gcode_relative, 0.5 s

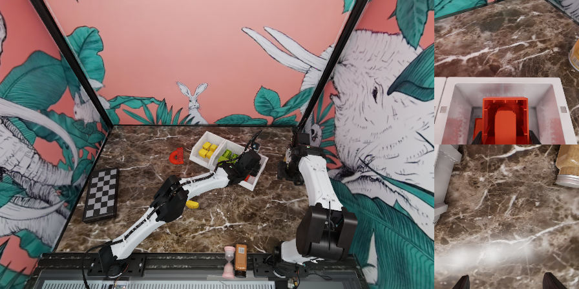R 298 -355 163, 23 -5 -97, -18 -98 1, 55. L 428 -241 94, 72 -43 -54, -51 -86 2, 31. Camera -118 -61 887, 63 -1 -77, 0 -100 1

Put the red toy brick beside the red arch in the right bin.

T1 G91 G1 X0.0 Y0.0 Z0.0 A0.0 B0.0 C0.0 S54.8
T2 G91 G1 X-2.0 Y5.3 Z-35.6 A2.7 B1.4 C0.3 S0.0
